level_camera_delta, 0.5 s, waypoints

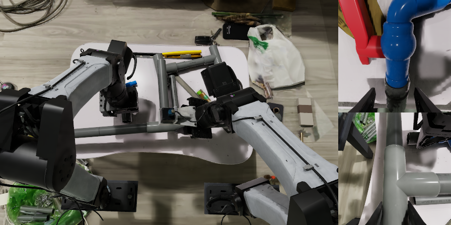R 15 650 140, -63 78 -5, -7 1 100, 31. L -146 707 193, 2 98 -18, 99 0 13, 55. Camera 734, -2 96 26, 100 2 0

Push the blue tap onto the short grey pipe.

R500500500500500500469 L502508502500501500501
